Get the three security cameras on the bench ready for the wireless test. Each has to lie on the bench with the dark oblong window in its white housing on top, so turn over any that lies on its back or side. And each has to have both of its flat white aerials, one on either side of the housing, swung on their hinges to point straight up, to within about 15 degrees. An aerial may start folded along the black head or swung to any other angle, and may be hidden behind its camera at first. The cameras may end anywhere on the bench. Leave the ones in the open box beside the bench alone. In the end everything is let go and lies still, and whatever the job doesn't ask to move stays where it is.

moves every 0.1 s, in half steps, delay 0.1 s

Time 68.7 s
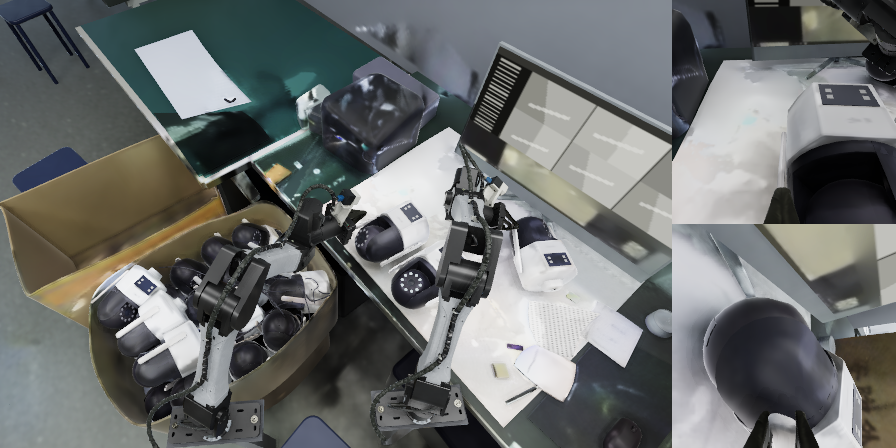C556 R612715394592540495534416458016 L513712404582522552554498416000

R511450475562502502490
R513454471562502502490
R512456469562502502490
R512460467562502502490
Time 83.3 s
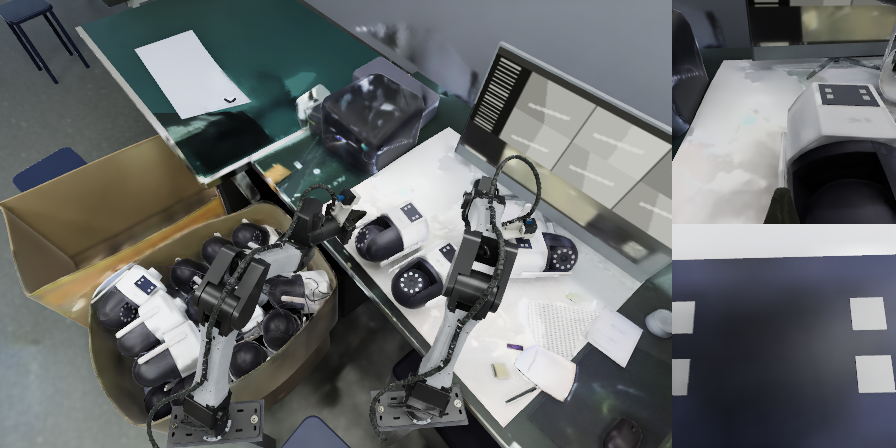C556 R602728381556582493497493400047 L513712404582522552554498416000

R518504527509500496490
R518504527509500496490
R517502525509500496490
R517502525509500496490
R517502525509500496490
R517504525509500496490
R509502513506500499521
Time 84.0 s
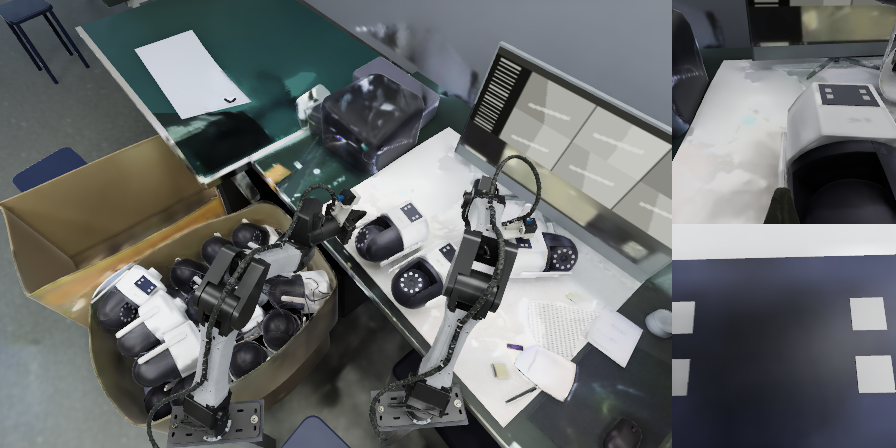C556 R602728381556582492497493400047 L513712404582522552554498416000

R500498502500500500521
R486478503500500500519
R471450496
R470436494506498501500
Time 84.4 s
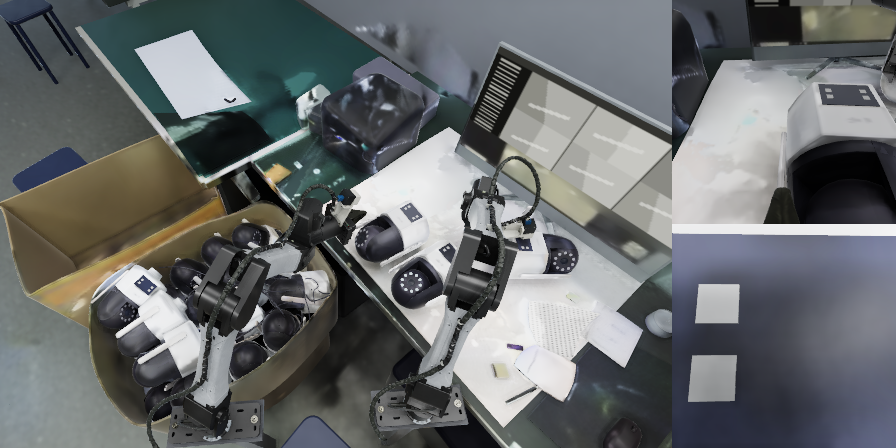C556 R601729382555583493497494400067 L513712404582522552554498416000

R471430496519496504500
R471420485532492508500
R469408480543490512500
R475404478552486514500
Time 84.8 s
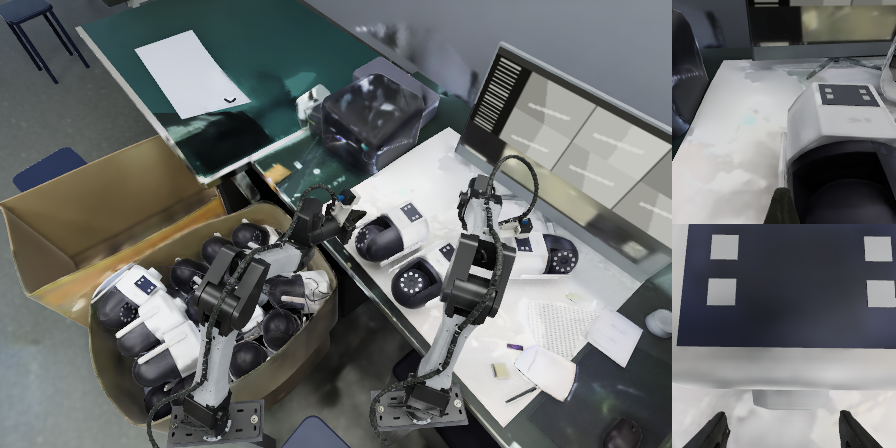C556 R596725381551586500499500400067 L513712404582522552554498416000

R483406477556484513500
R492418471556482513500
R496426472556480513500
R511436471556478515500
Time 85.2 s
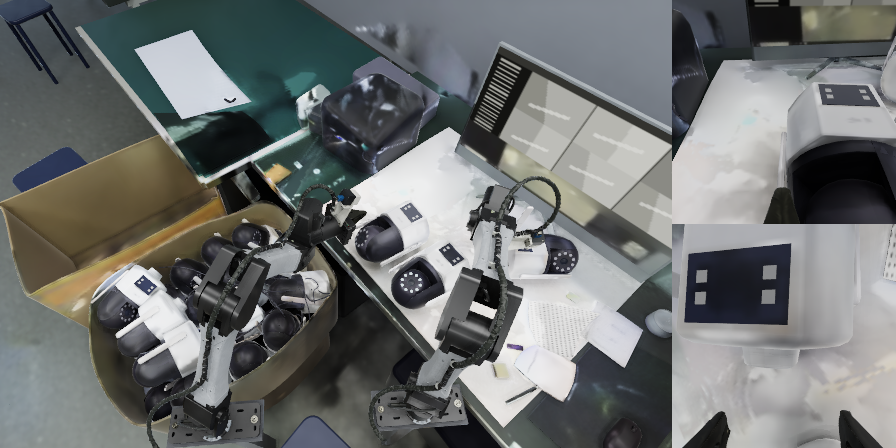C556 R593715374542587524502525403067 L513712404582522552554498416000

R519442472558476513500
R533452471558474513500
R538460474559472511500
R549468482559470509500
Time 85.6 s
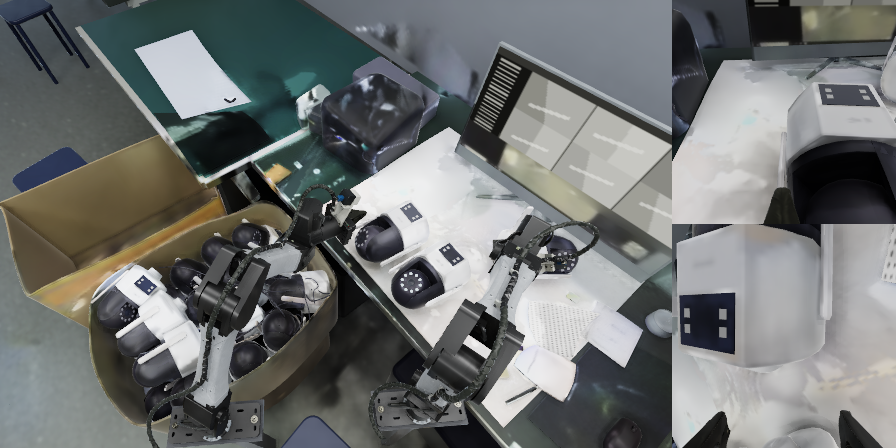C556 R599712365531583546500548413067 L513712404582522552554498416000

R555472487558468505500
R539468502549470498500
R543480510545470499500
R547492509543472500500
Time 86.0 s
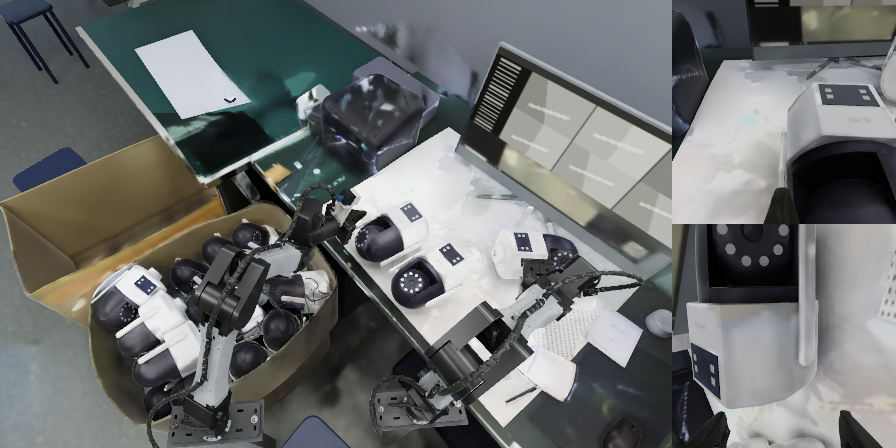C556 R609713358522572566499568426067 L513712404582522552554498416000

R552496504543476500500
R566494501542478498500
R569488509546478495500
R576486513546478493500
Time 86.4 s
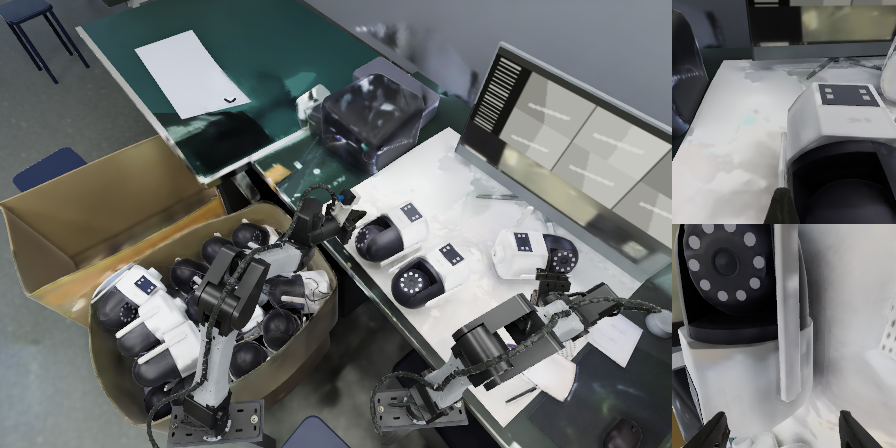C556 R618721356512562578496579438067 L513712404582522552554498416000

R580486515546478493500
R575482516543480491500
R567478517541480492500
R548474515535484491500
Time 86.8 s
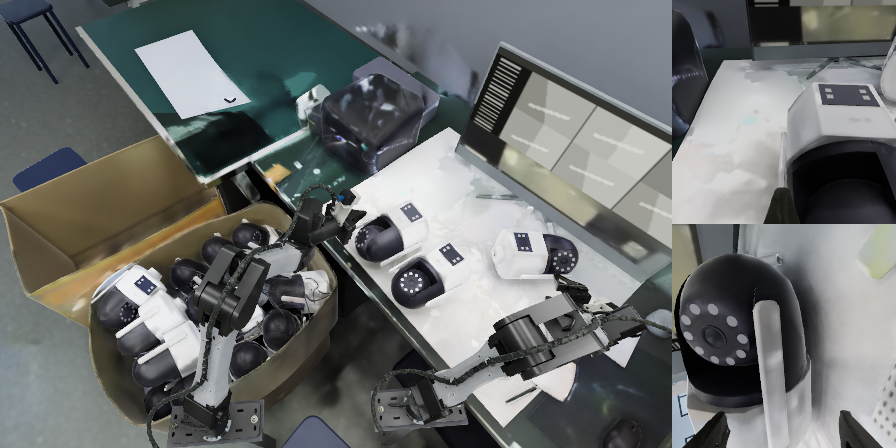C556 R630727357505547588494588453067 L513712404582522552554498416000

R540472515531484492500
R533470514529486492500
R533472512525488493500
R528474509522492496500
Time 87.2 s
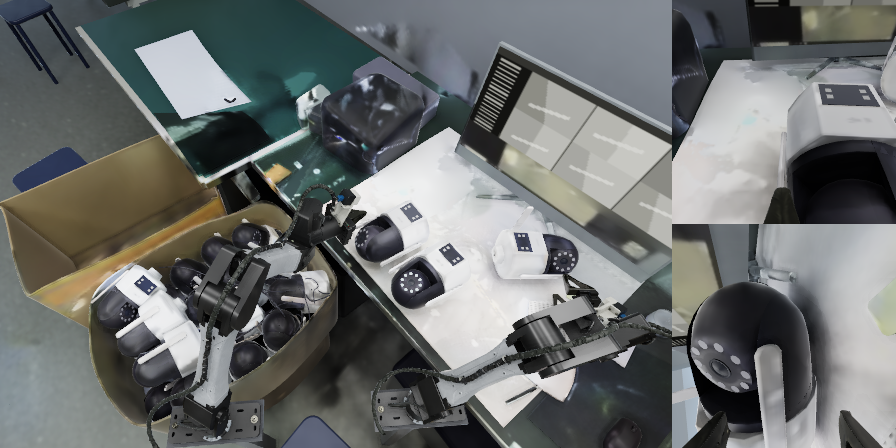C556 R636728358501537593496593464067 L513712404582522552554498416000

R524474507520492496500
R524474507518494496500
R524474505518494496500
R524476505516494497500
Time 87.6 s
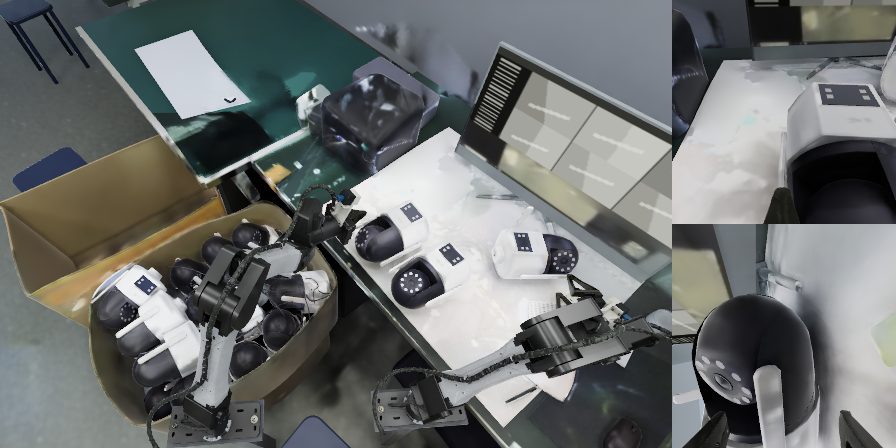C556 R639729359498529596495596471067 L513712404582522552554498416000

R523476504515494495500
R517474503511496494500
R511472502509496494500
R508470500507498495500
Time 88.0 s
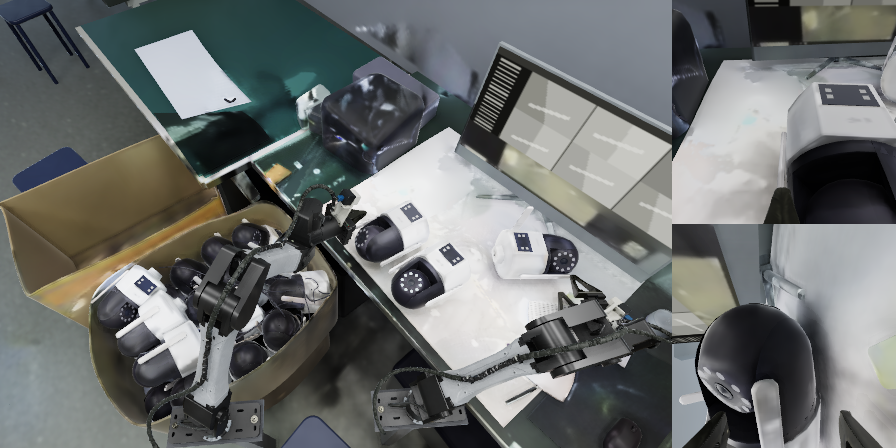C556 R641730360497525597494597475067 L513712404582522552554498416000

R508472500507498495500
R508472500505498495500
R506476501505498495500
R506480501503498495500
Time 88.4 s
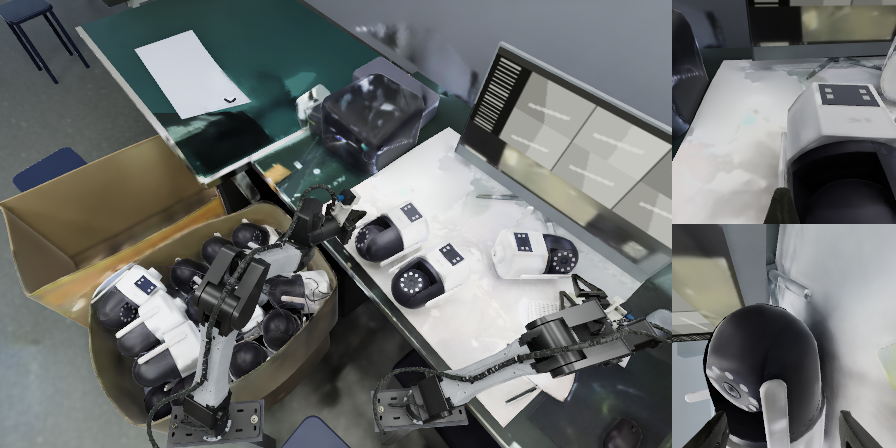C556 R642729360496523597495597477067 L513712404582522552554498416000

R502486500
R502490500
R500494500
R500496500
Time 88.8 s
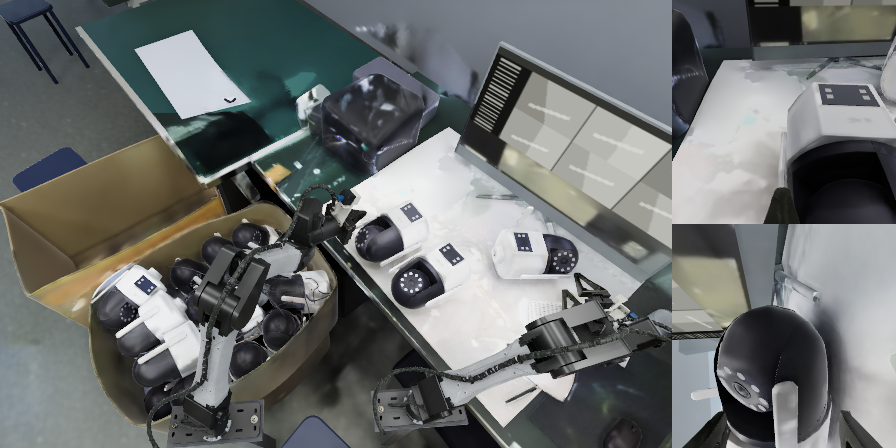C556 R642727360496522598496597478067 L513712404582522552554498416000

R500496500
R500494500
R500496500
R500494500
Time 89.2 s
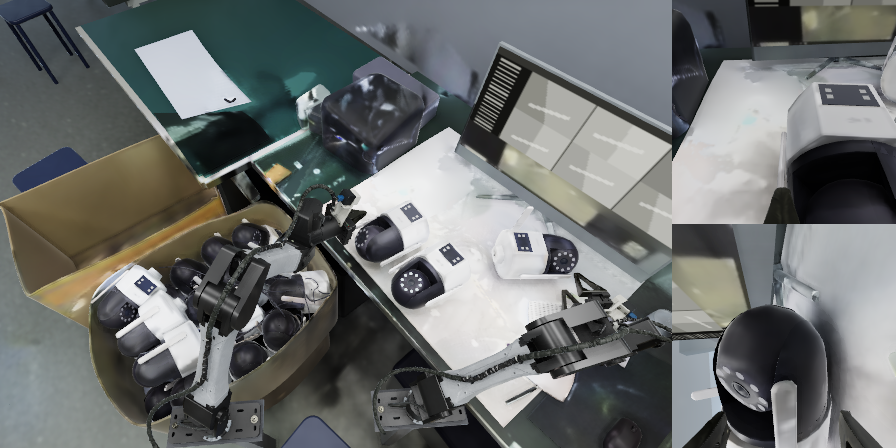C556 R642727360496522597495597478067 L513712404582522552554498416000

R500494500
R500494500
R500494500
R500494500
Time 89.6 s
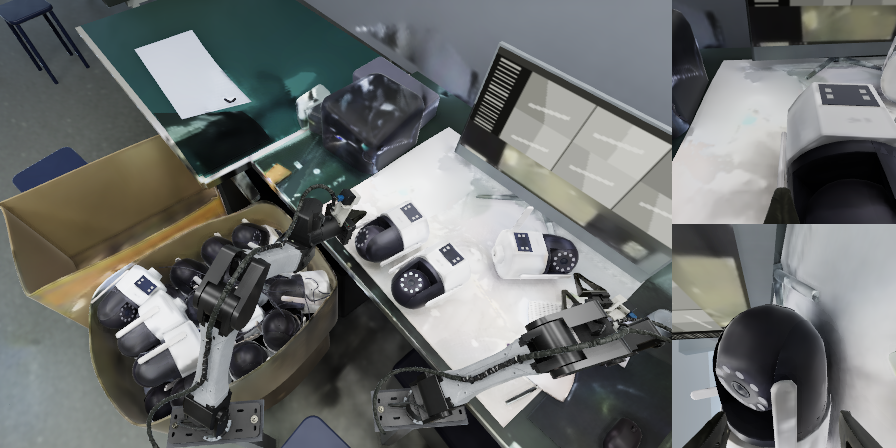C556 R642727360496522597496597478067 L513712404582522552554498416000

R500498500
hold
hold
hold
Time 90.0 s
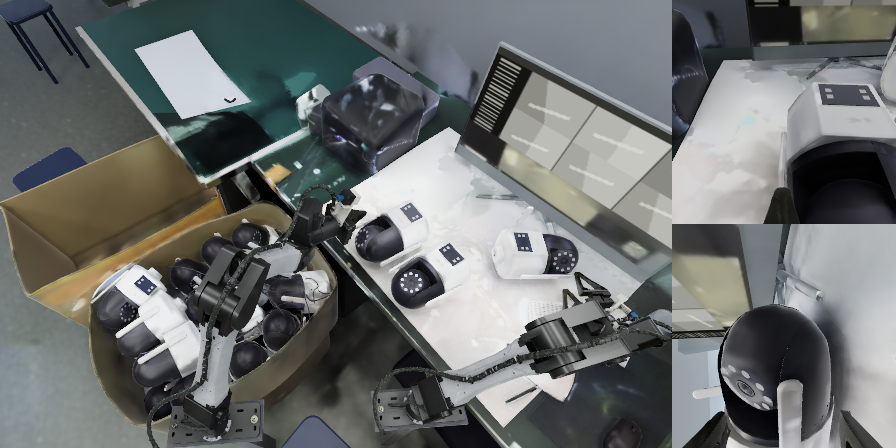C556 R642726360496522598497598478067 L513712404582522552554498416000

R504508507500498500460
R505512515500496500460
R505514517500496500479
R502522520
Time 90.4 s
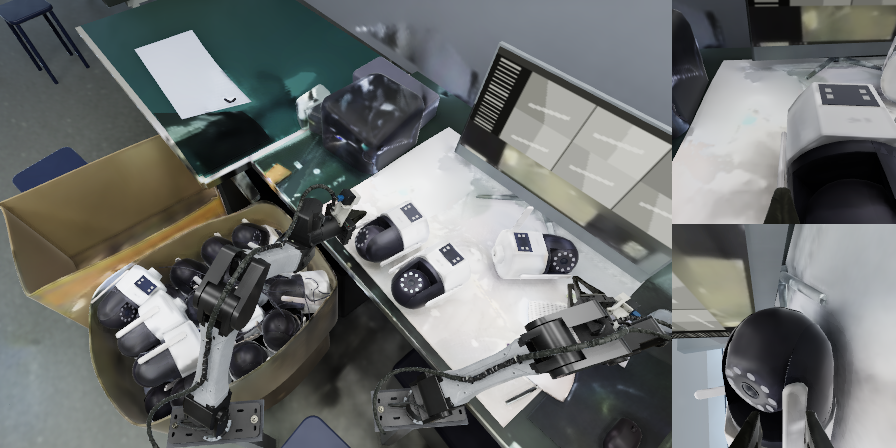C556 R643725360496521598499598478028 L513712404582522552554498416000

R494532522499496506500
R493536526498496509500
R495538525498498509500
R497540525498500511500
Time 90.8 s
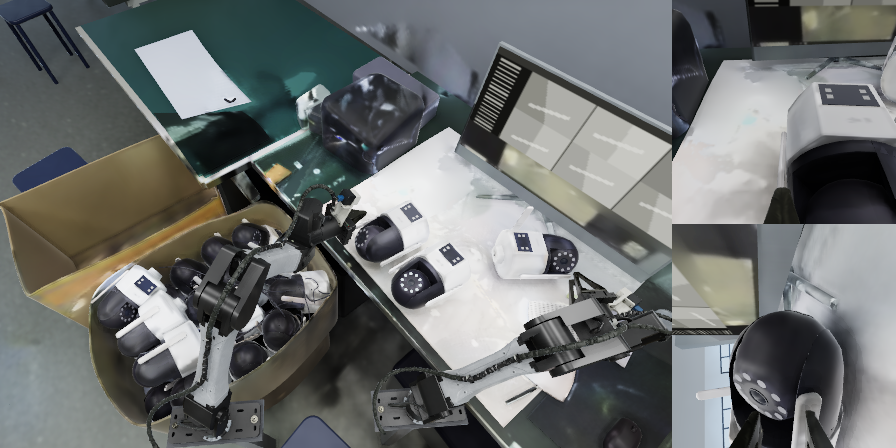C556 R643724362495521598501598479028 L513712404582522552554498416000

R500540518498502511500
R500540512496502511500
R498542509496502511500
R498542509496502511500
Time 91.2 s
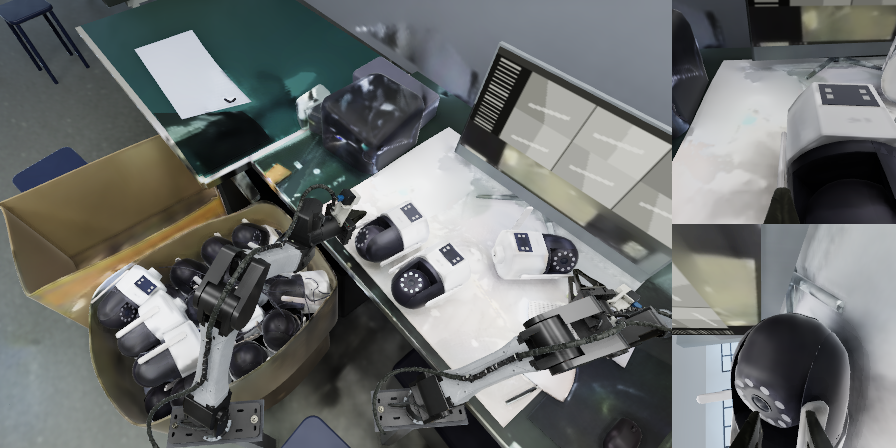C556 R643723364495520598502598480028 L513712404582522552554498416000

R498542509496502511500
R496544509496502511500
R495540507496500509500
R495526505497500507500
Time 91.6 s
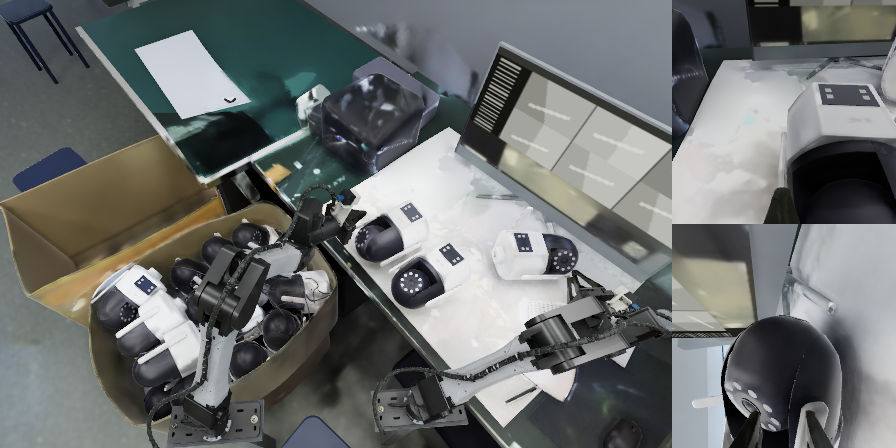C556 R644726364495521598499598479028 L513712404582522552554498416000

R495510503
R495500503
R495498503
R495498503
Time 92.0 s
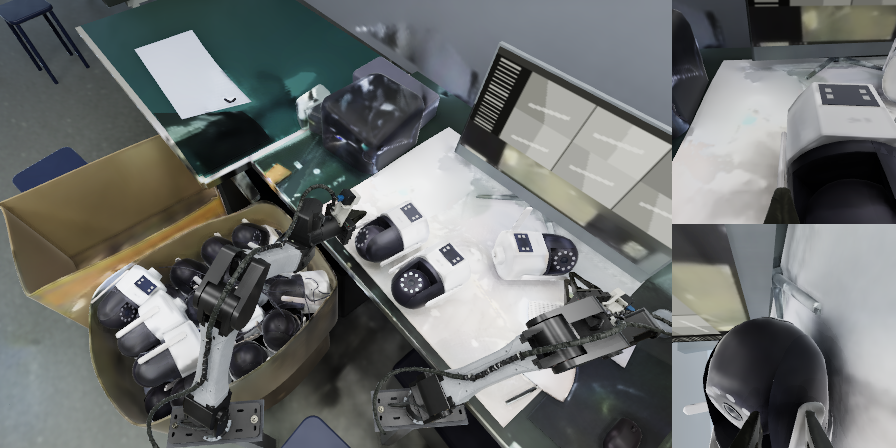C556 R644729365495522597497598478028 L513712404582522552554498416000

R494498501
R494498501
R496498501
R498496500
R498496500
R498496500
R498496500
R500496488495498505500
R500498478492496510500
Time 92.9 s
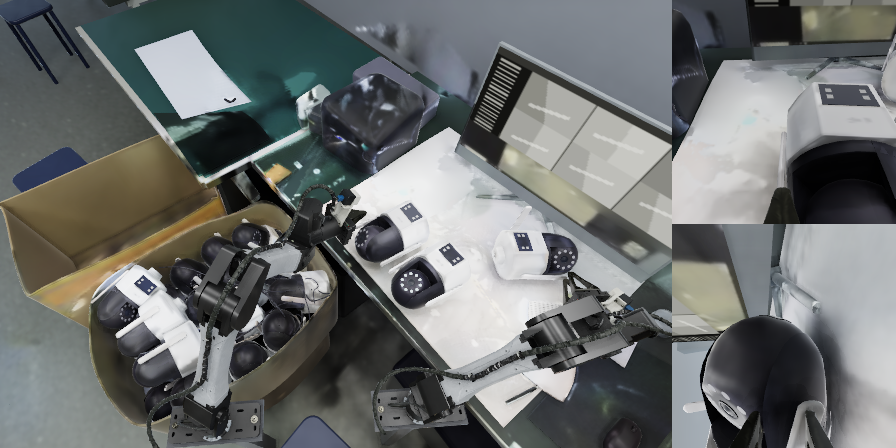C556 R643729365495522597496597478028 L513712404582522552554498416000

R502508479483496518500
R506516480479496518500
R505526483481496518500
R499538484483500516500
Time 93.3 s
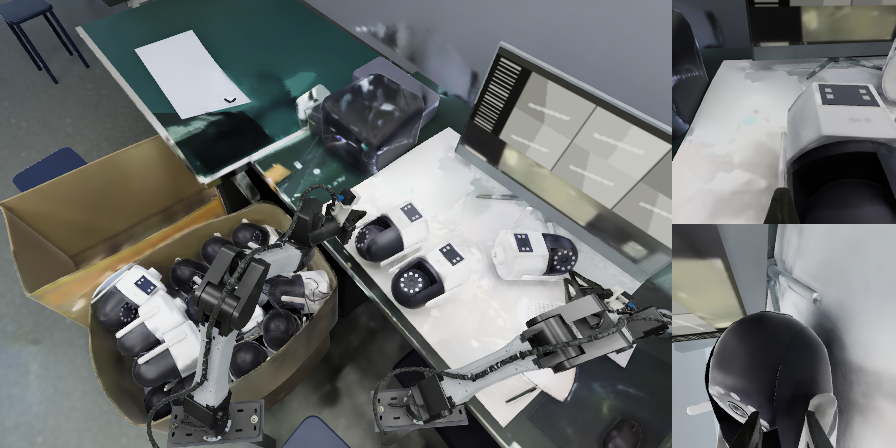C556 R643728365489526596492596473028 L513712404582522552554498416000

R496540489486502513500
R501532494489504506500
R506526501492504502500
R507524503494504501500
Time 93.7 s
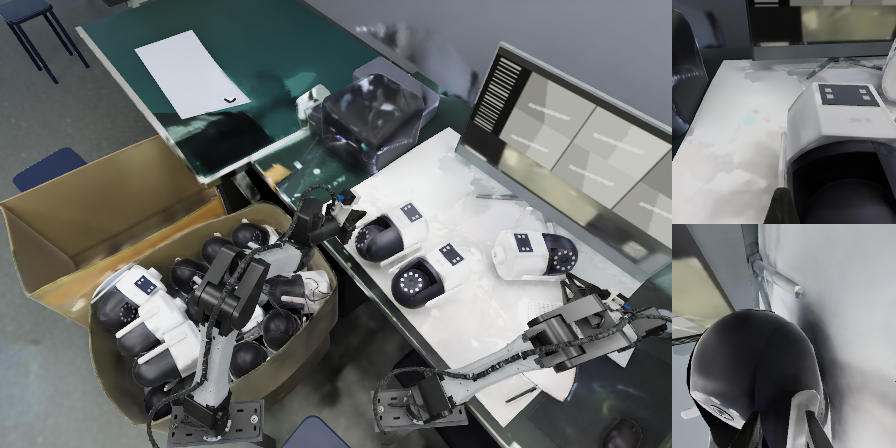C556 R642730365487529595487594469028 L513712404582522552554498416000

R509524504494504501500
R505526507494504501500
R505526505495504503500
R503524504495504503500
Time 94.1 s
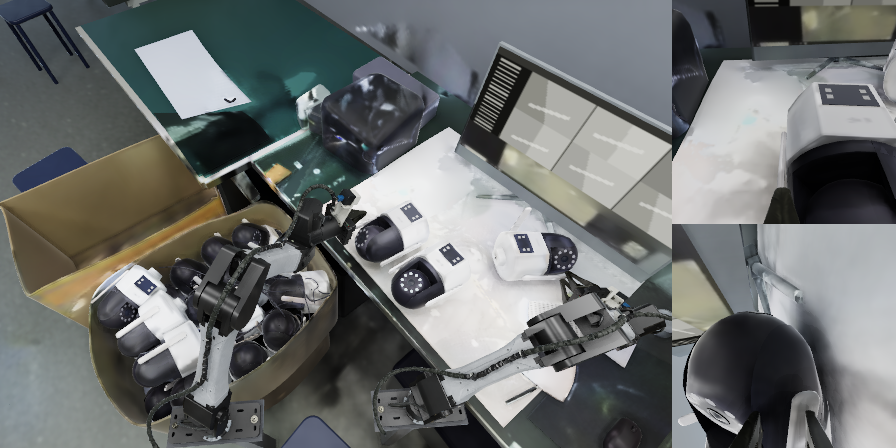C556 R642731366487530595487594469028 L513712404582522552554498416000

R502522500495504503500
R502520498495502503500
R502518498495502503500
R502516500
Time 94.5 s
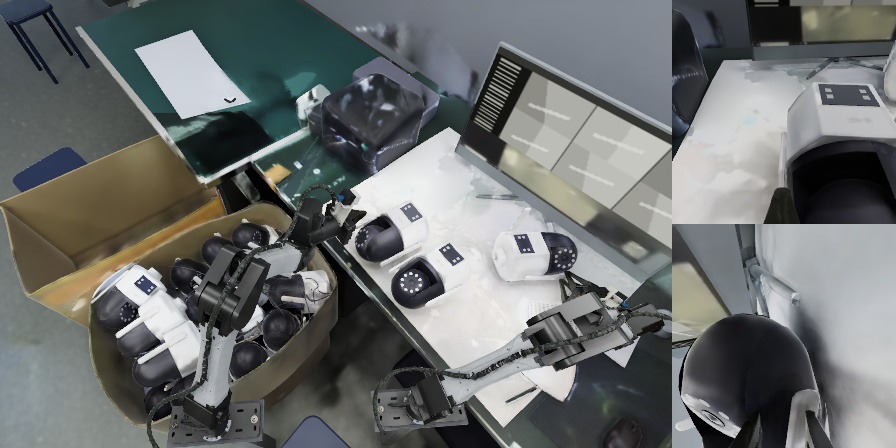C556 R642732366488530594487594468028 L513712404582522552554498416000

R502516500
R504510497
R504506497
R505500497
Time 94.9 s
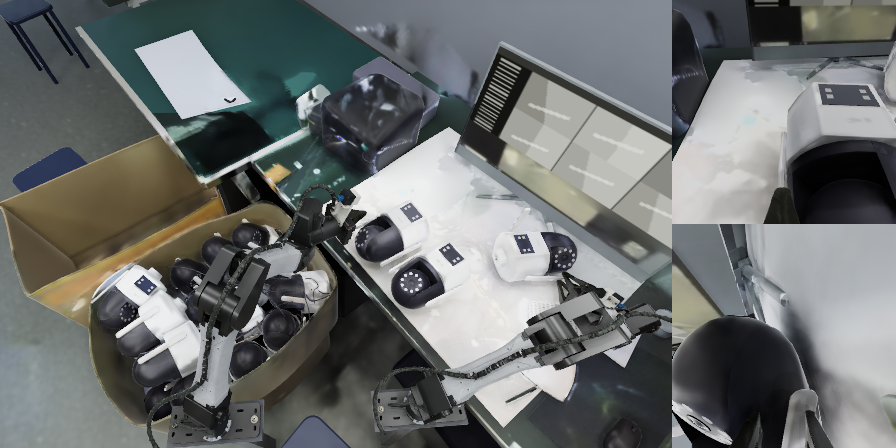C556 R642734367487532594485593466028 L513712404582522552554498416000

R507496496
R507496496
R505496497
R505498497
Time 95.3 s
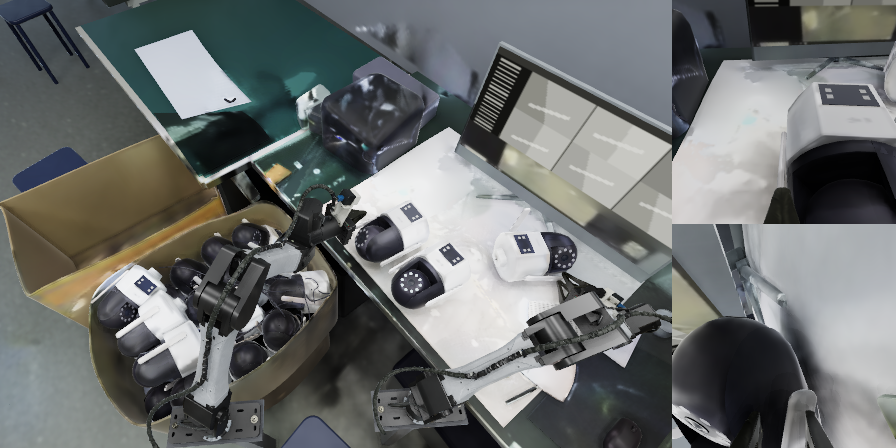C556 R642734367487532594485593466028 L513712404582522552554498416000

R505498497
R504498497
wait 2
R503492504
R505486505
R507478507
R509472506
R507466507
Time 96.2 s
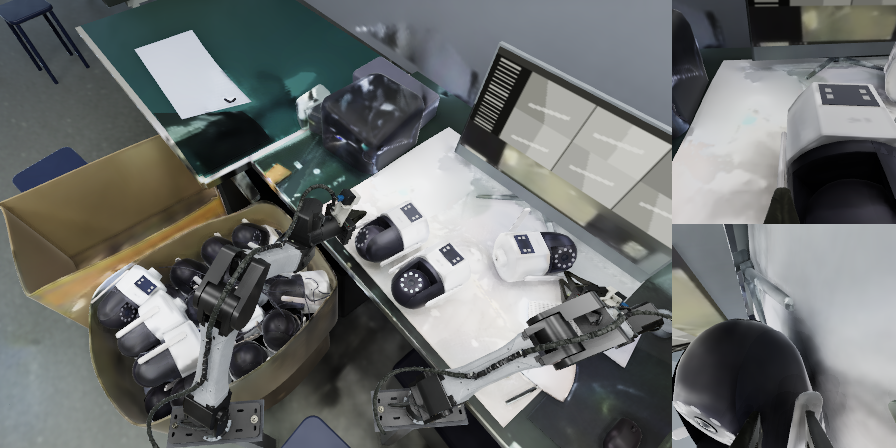C556 R643733367488532594486593466028 L513712404582522552554498416000

R505460507
R502452508
R499446506
R495440507
